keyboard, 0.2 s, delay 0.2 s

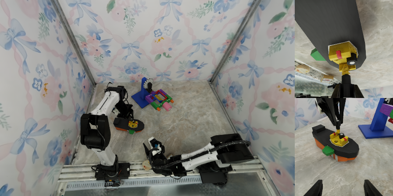R 14 732 242, -50 26 83, 85 0 52, 55. L -101 714 391, 38 91 -15, 40 -2 92, 16. Camera 859, 1 78 62, 100 -1 0

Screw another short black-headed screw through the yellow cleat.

L> d1 f1 x16
